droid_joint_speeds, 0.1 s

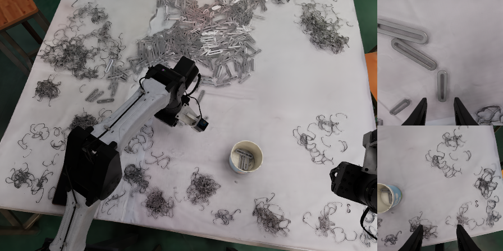R joints -11 74 76 -69 0 0, 283 -339 220, 39 -8 -92, -20 -98 0, 45. L joints -24 140 124 -70 0 90, 448 81 34, 6 -2 -100, -91 41 -6, 36. Camera 151 2 761, 35 4 -93, 14 -99 1

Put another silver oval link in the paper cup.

[0.00, 0.00, 0.00, 0.00, 0.00, 0.00, 0.53, 0.01, 0.19, 0.10, -0.04, 0.02, 0.01, 0.62]
